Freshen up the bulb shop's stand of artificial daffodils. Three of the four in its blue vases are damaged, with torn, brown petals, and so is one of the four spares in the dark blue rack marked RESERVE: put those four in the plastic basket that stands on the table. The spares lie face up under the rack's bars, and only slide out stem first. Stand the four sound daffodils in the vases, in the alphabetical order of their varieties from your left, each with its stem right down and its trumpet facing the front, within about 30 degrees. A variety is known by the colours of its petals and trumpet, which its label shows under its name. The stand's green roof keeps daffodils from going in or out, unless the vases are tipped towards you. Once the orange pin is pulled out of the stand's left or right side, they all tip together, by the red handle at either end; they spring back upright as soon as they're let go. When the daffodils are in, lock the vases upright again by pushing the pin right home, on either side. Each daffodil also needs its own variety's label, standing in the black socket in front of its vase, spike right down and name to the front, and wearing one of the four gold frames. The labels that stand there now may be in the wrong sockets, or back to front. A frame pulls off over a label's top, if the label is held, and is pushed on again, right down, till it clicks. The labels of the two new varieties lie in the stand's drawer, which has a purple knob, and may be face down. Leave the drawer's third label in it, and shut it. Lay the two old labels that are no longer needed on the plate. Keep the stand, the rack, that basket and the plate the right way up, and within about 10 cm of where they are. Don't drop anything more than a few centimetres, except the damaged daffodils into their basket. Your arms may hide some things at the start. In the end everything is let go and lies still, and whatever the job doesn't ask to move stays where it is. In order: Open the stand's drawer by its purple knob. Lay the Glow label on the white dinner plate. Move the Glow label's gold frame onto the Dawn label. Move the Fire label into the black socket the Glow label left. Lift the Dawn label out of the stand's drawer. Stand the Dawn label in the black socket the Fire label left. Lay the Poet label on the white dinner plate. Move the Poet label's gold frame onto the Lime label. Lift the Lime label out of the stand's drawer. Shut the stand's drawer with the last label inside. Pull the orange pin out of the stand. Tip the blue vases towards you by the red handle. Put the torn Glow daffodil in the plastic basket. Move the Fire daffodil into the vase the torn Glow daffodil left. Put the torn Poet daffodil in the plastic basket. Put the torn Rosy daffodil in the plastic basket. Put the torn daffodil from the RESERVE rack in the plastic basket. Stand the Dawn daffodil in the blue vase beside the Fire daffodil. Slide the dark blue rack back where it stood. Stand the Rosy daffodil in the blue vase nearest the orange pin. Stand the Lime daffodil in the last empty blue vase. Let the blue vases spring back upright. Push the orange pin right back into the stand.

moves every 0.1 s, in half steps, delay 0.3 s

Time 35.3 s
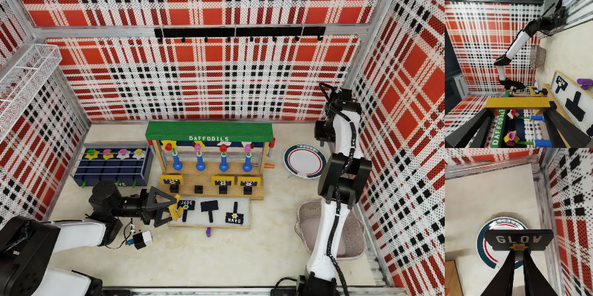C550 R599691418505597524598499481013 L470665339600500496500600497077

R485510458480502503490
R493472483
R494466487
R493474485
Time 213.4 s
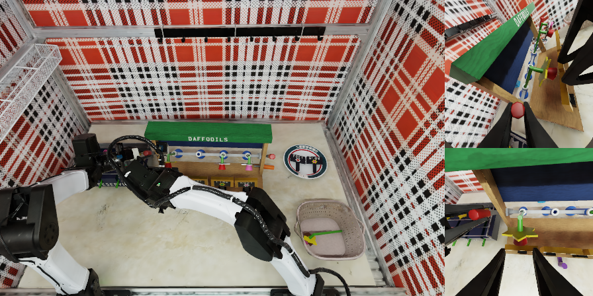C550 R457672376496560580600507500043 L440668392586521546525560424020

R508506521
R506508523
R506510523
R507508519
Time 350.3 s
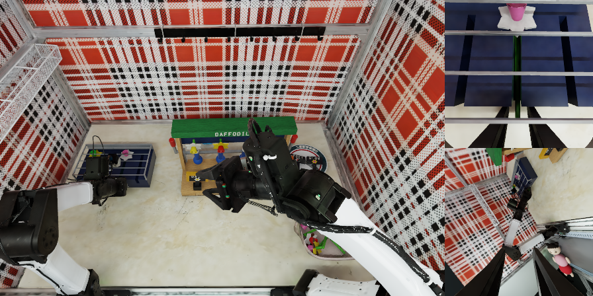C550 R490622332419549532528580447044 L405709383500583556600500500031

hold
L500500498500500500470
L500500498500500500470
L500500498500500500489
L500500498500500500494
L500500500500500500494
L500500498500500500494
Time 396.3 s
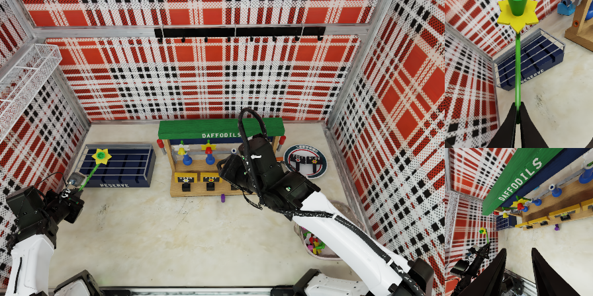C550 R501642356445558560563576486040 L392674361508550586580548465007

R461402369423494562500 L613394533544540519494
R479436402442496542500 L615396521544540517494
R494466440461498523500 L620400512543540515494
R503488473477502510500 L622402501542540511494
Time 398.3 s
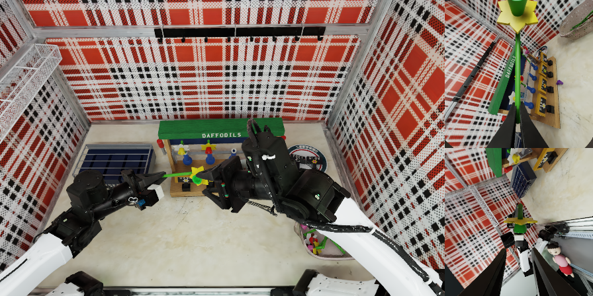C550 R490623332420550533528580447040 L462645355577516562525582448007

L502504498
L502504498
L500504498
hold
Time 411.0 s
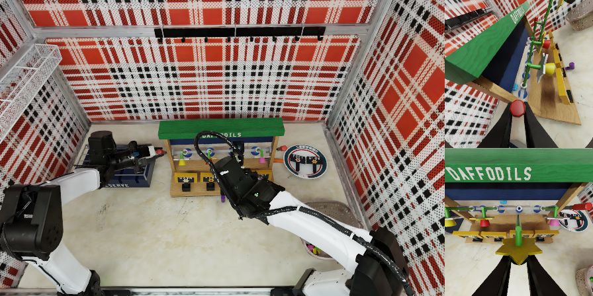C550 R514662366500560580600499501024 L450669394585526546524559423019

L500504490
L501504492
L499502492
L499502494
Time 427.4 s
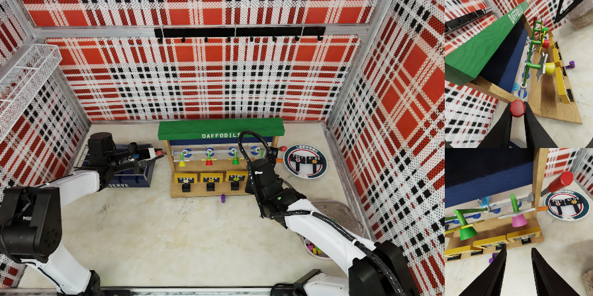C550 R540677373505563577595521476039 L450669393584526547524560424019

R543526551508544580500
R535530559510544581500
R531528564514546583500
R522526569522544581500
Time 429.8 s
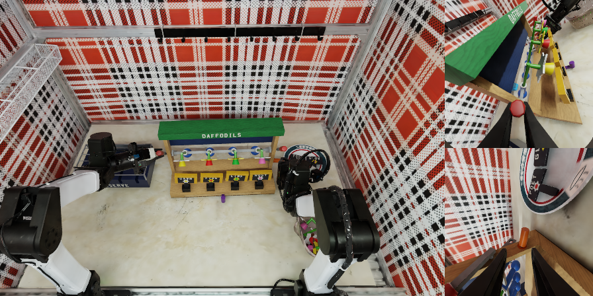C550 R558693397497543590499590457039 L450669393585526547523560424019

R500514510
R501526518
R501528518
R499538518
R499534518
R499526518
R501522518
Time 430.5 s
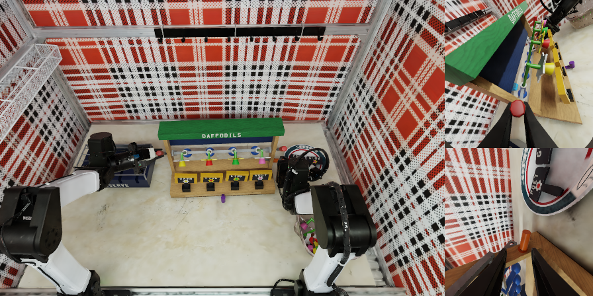C550 R558695399497543590499590457039 L450669393585526547523560424019

R501520516
R501522516
R500526514
R500528514
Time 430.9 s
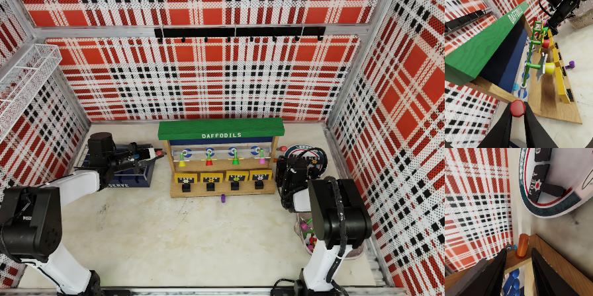C550 R558696403497542591499591458039 L450669393585526547523560424019

R500528514
R500524510
R501524504
R500522500
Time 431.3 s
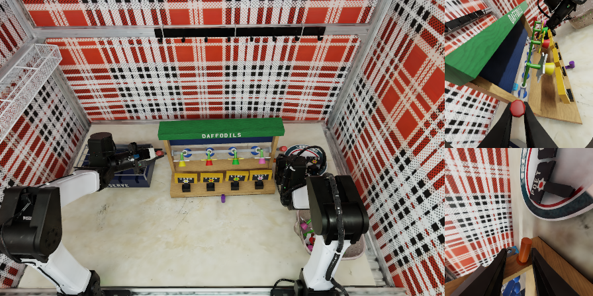C550 R558697405497542591499591458039 L450669393585526547523560424019

R500522500
R502522500
R500522500
R500520500
R500510500
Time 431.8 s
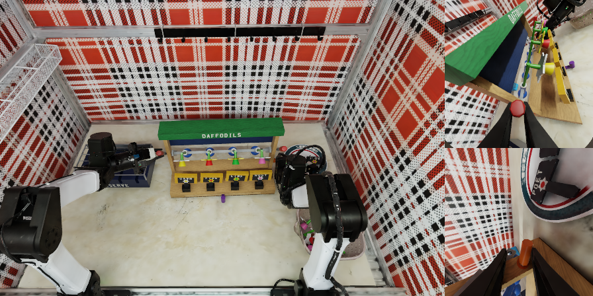C550 R558697405497542591499591458039 L450669393585526547523560424019

hold
hold
hold
hold
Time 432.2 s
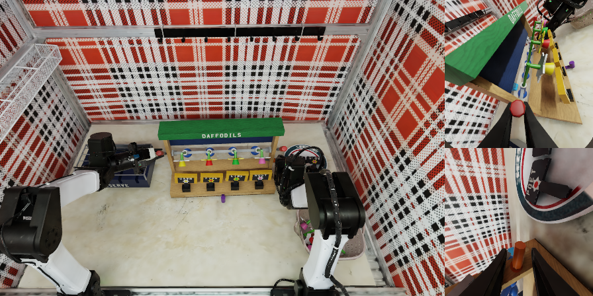C550 R558700405497544590499590456039 L450669393585526547523560424019

hold
R502500500500500500495
R500500500500500500495
R500500500500500500494
R500500500500500500494
R500500500500500500494
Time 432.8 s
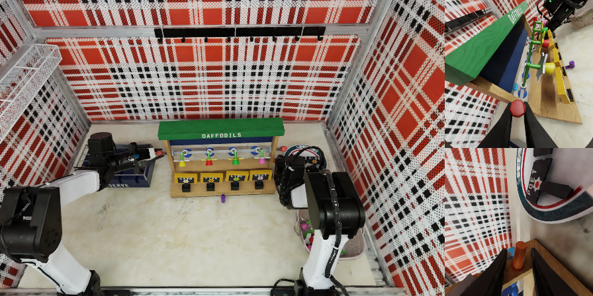C550 R558700405497543590499590457035 L450669393585526547523560424019

R500500500500500500494
R500500500500500500494
R500500500500500500494
R500500500500500500494
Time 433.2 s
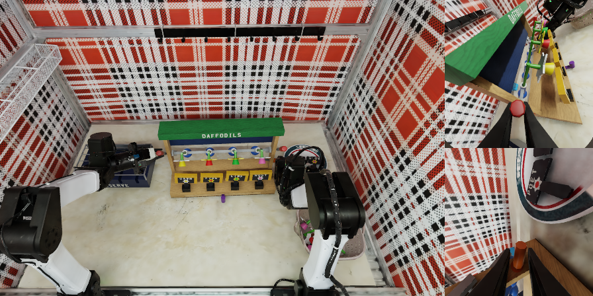C550 R558700405497543590499590457027 L450669393585526547523560424019

R500500500500500500494
R500500500500500500494
R500500500500500500494
R500502500500500500494
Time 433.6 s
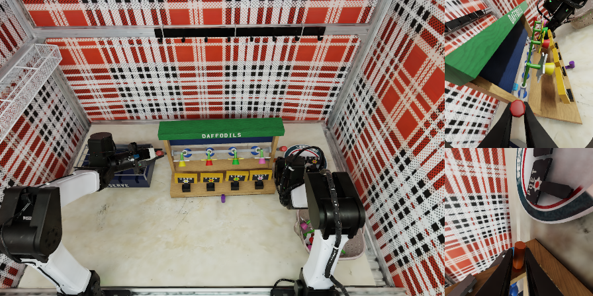C550 R558700405497543590499590457018 L450669393585526547523560424019

R500502500500500500495
R500502500500500500507
hold
hold
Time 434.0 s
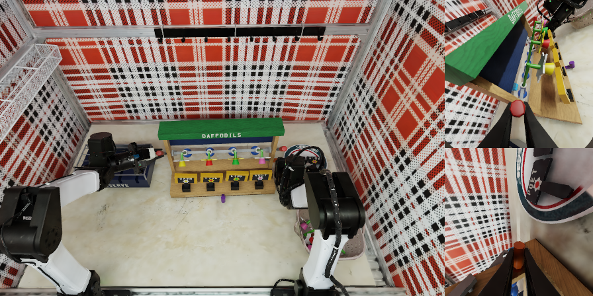C550 R558700405497543590499590457016 L450669393585526547523560424019

R510500500
R521500502
R525500502
R525500504
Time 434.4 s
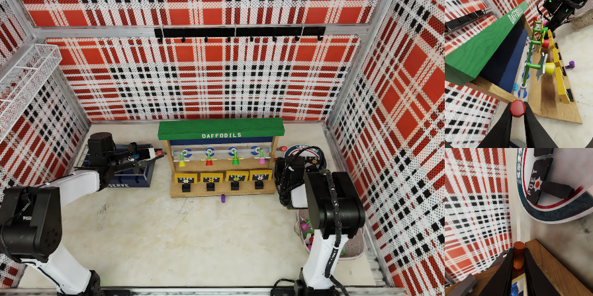C550 R558699405497543590500590457016 L450669393585526547523560424019

R517500503
R513500504
R515500504
R517500503
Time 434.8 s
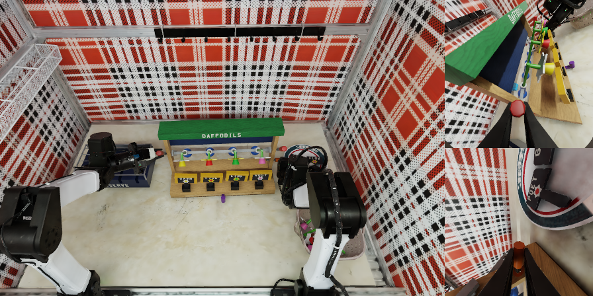C550 R561699406498543590500590457016 L450669393585526547523560424019

R519500505
R519500505
R515500504
R513500502
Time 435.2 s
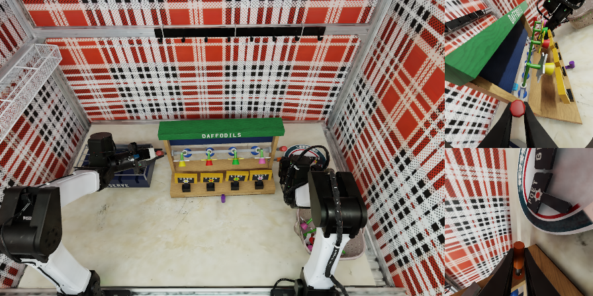C550 R563699406497543590500590457016 L450669393585526547523560424019

R508500501
R506500499
R506500499
R506502499
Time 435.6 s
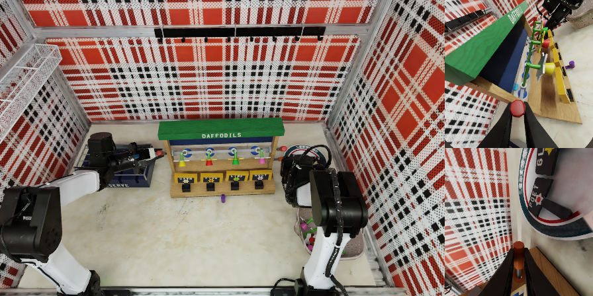C550 R564699407497543590500590457016 L450669393585526547523560424019

R504500499
hold
hold
hold
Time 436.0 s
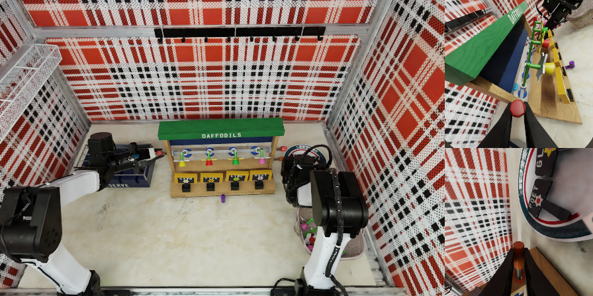C550 R565699407497543590500590457016 L450669393585526547523560424019

hold
hold
hold
L501496506484500499490
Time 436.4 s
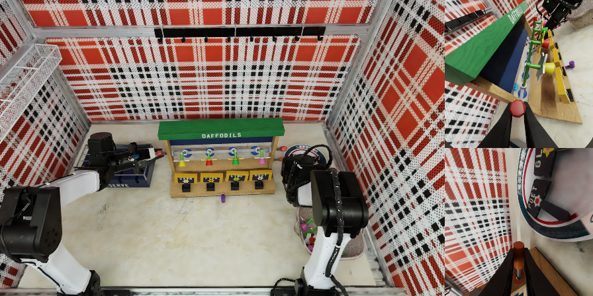C550 R565700407497544590500590456016 L450669393585526547523560424019

L500492514469500499490
L498486523457500499490
L494488525453498498490
L495494519465498500490
L495494517468496502490
L495496517470496503490
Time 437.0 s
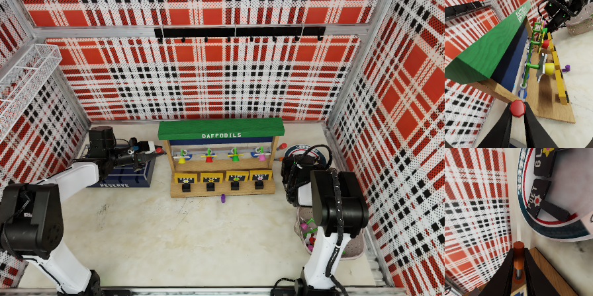C550 R565700407497544590500590456016 L450668395586533540523545414019

L495496519468496504490
L495496519468496504490
L495498519470496503490
L495498519470496503490
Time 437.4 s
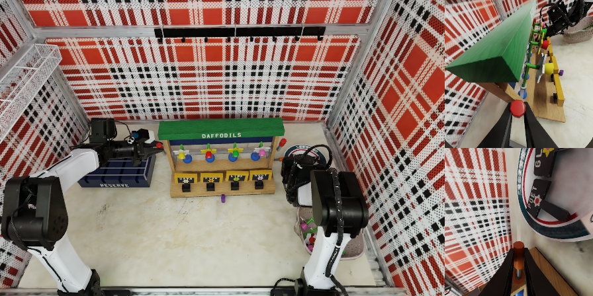C550 R565700407497544590500590456016 L450667398586538534523530408019

L495500515478496504490
L496500511487496504490
L495500507493496505490
L495500507497496505490
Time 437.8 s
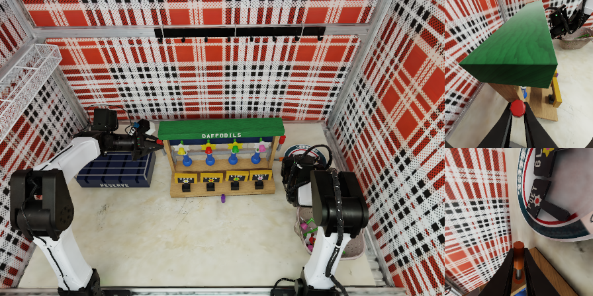C550 R565700407497544590500590456016 L450667400586542528524515404019

L495500507499496504490
L495500507499496504490
L495500507
L495500507
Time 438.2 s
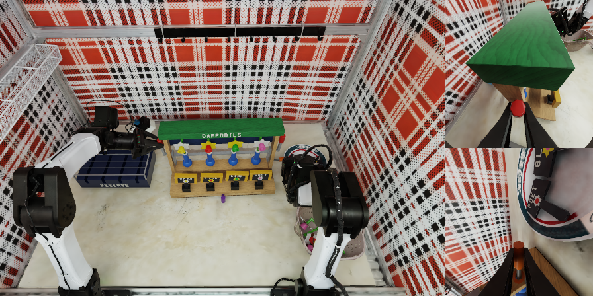C550 R565700407497544590500590456016 L450667400586543527524514404019

L495500505
L495500505
L495500505
L497500505
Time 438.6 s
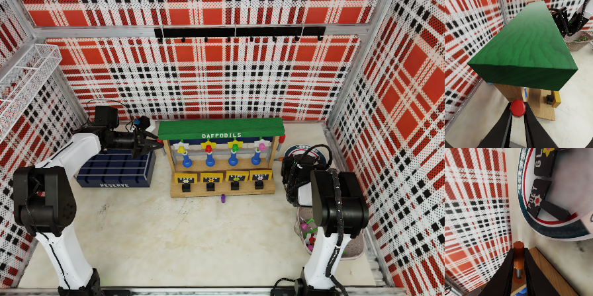C550 R565699407497544590500590456016 L450666400586543527524513404019

L497500505
L497500505
L497500505
L497500505
L497500505
L497498505
L497500505
L496498503
L498498502
hold
L498500502502498502524
L498500502502498502524
L498500500502500502520
L505488495505506495500
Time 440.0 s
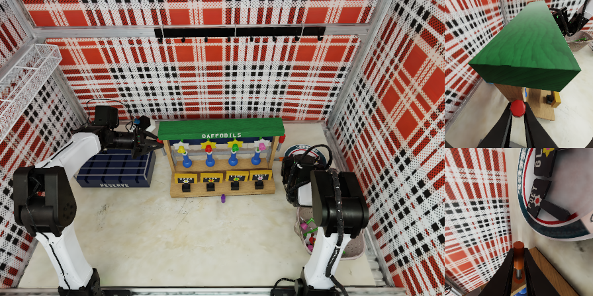C550 R565699407497544590500590456016 L449667401585544528525512404022

L509486494507508493500
L509484494507508493500
L497478492509506492500
L486474490509502494500
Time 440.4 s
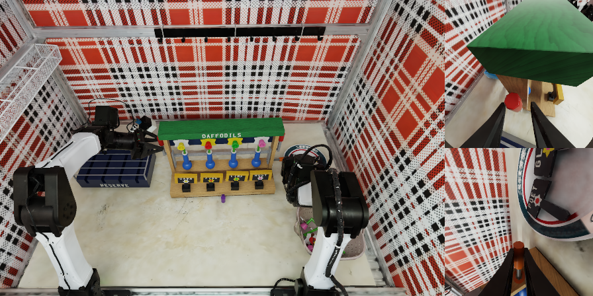C550 R565699407497544590500590456016 L448669401583548529528510404042

L481474487510498496500
L476472490508496497500
L479474494508496497500
L481478497508498497500
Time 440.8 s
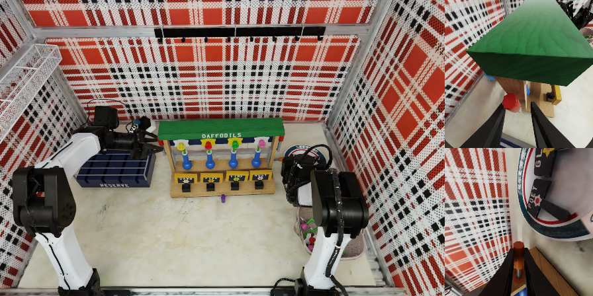C550 R565699407497544590500590456016 L447668400584547529527511404042

L483484495506498497500
L483484493506498499500
L483482493506498499500
L489484494506500499500
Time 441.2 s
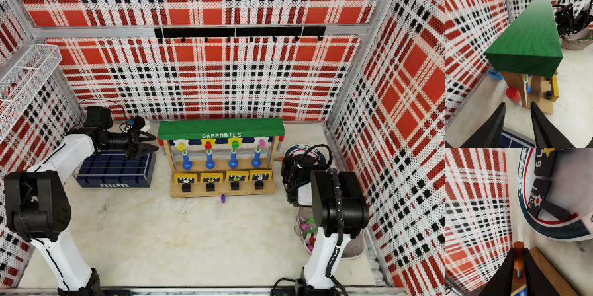C550 R565699407497543590500590457016 L444665399583546532530513405042

L493488495
L497494494
L497494494
L497496494
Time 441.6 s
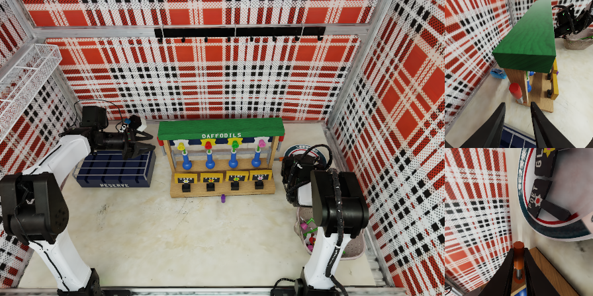C550 R565699407497543590500590457016 L442664399582545534531515406042

L497494494
L499496496
L499496496
L500496498
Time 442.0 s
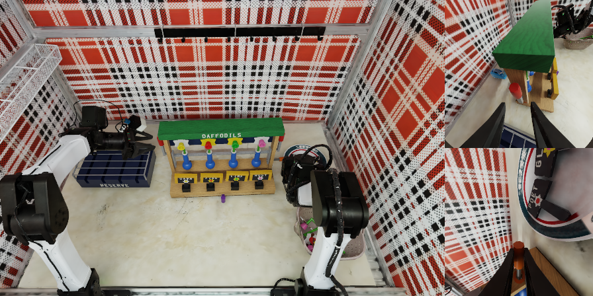C550 R565699407497543590500590457016 L442664399583545534530515406042

hold
hold
hold
hold
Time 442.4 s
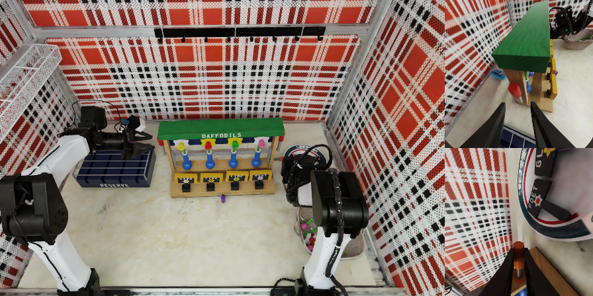C550 R565699407497543590500590457016 L442663398583544534530515406042

R490502500
R482502499
R476502500
R473502499
R469500499
R471500499
R472500501
R474500501
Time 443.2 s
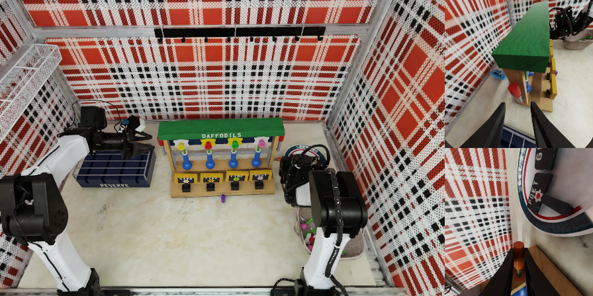C550 R562699407497544590499590456016 L442663398583544534530515406042

R470500501
R464500500
R458500501500494502500
R451500500501492504500
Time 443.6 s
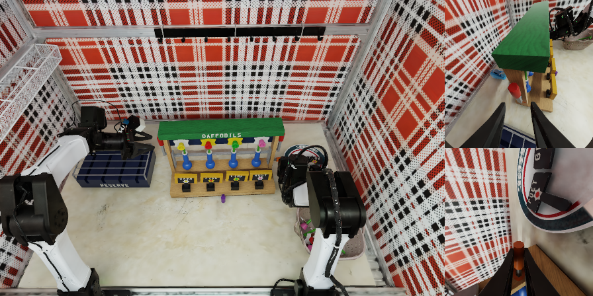C550 R562699406500544590499590456016 L442663398583544534530515406042

R451500500501490504500
R454500502501488504500
R454500502501486504500
R454500502501486504500
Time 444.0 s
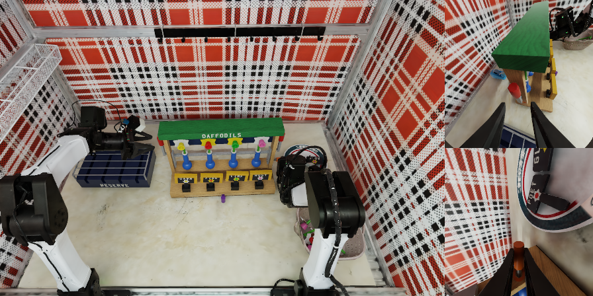C550 R562699406504544590499590456016 L442663398583544534530515406042

R454500502501486506500
R454500502501486506500
R454500502501484506500
R454500502501484506500
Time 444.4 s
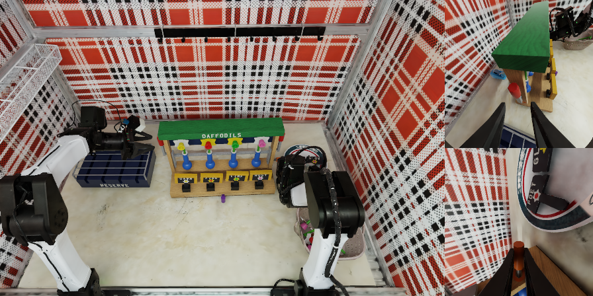C550 R561699406505544590499590456016 L442663398583544534530515406042

R454500502501484506500
R470502501501484506500
R484502503501486506500
R494502503501486506500
R505504503501486506500
R496504503501488504500
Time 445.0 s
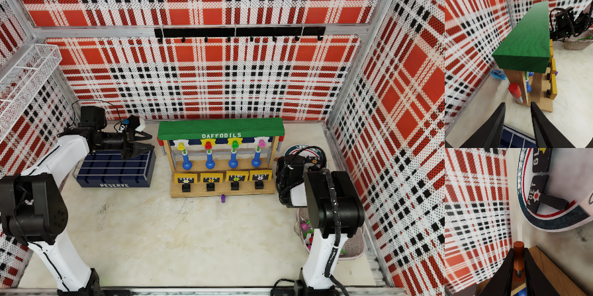C550 R561699406505544590499590456016 L442663398583544534530515406042

R488504502500490500500
R480504501500494500500
R474504501500494498500
R468504502
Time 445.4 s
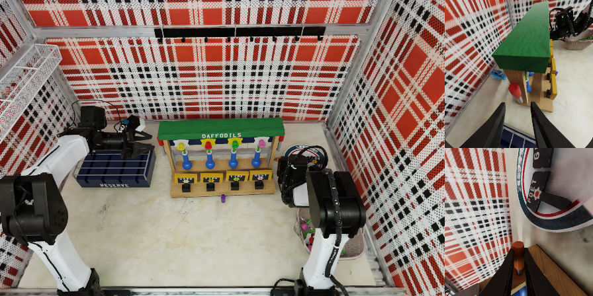C550 R561699406500543590498590457016 L442663398583544534530515406042

R468504502500494500500
R464504500500492500500
R458504501500490502500
R451504500500490502500
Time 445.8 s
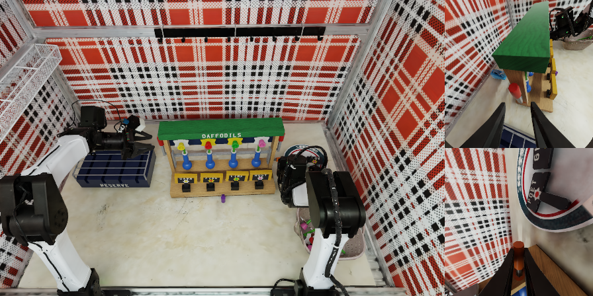C550 R561699406502543590498590457016 L442663398583544534530515406042

R447504501501488504500
R447504501501486504500
R449506501501484506500
R450506503501484506500
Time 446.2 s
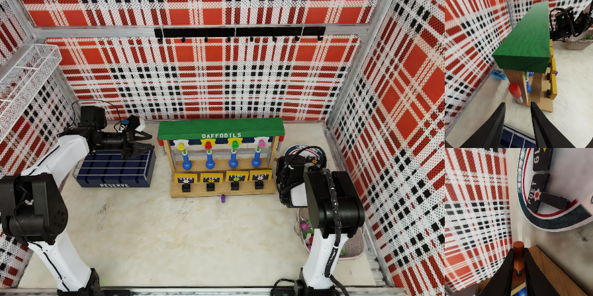C550 R561699406505543590499590457016 L442663398583544534530515406042

R450504503501484506500
R452504502499482506500
R452506502499482506500
R452506502499482506500
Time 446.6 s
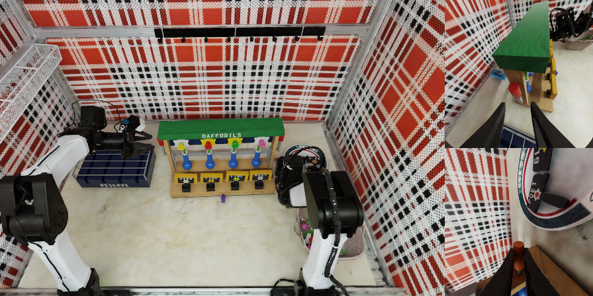C550 R561699406506543590499590457016 L442663398583544534530515406042

R452506502499482506500
R468504504499484506500
R482502503499484506500
R494500503499484506500
R505498503499484506500
R498498502501486504500
R490498502500490502500
R480498501500492500500
